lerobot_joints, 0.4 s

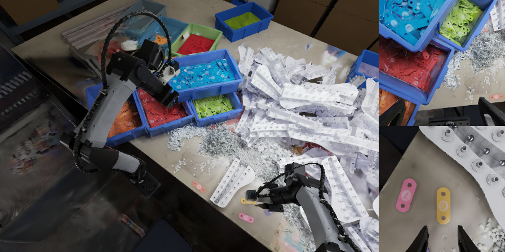R joints 19 104 69 -64 -22 -110, 246 -157 48, -26 31 -92, 79 62 -1, 39. L joints 12 78 99 -85 7 11, 276 347 294, 45 -2 -89, -2 -100 1, 93. Camera -8 -3 823, 39 32 -87, 64 -77 0
{"right_j1.pos": 19.4, "right_j2.pos": 103.7, "right_j3.pos": 68.9, "right_j4.pos": -63.8, "right_j5.pos": -22.0, "right_j6.pos": -110.2, "right_grip.pos": 42, "left_j1.pos": 11.8, "left_j2.pos": 77.6, "left_j3.pos": 98.5, "left_j4.pos": -84.7, "left_j5.pos": 6.7, "left_j6.pos": 11.2, "left_grip.pos": 100}

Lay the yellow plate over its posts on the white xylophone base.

{"right_j1.pos": 20.7, "right_j2.pos": 106.0, "right_j3.pos": 63.1, "right_j4.pos": -55.2, "right_j5.pos": -22.8, "right_j6.pos": -108.7, "right_grip.pos": 41, "left_j1.pos": 11.8, "left_j2.pos": 77.6, "left_j3.pos": 98.5, "left_j4.pos": -84.7, "left_j5.pos": 6.7, "left_j6.pos": 11.2, "left_grip.pos": 100}
